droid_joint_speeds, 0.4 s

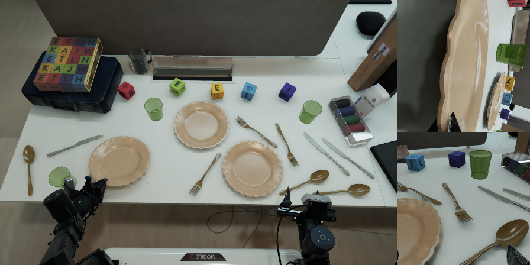R joints 2 2 1 -9 8 4, 241 -313 117, 97 -9 -22, -10 -99 -5, 88. L joints 34 68 14 12 45 -56, 277 352 50, 83 -26 -50, 47 -16 87, 4. Camera -2 4 958, 47 2 -88, 3 -100 -1

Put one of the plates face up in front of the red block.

[0.00, 0.00, 0.00, 0.00, 0.00, 0.00, 0.00, 0.01, 0.00, 0.02, -0.04, 0.01, 0.02, 1.00]
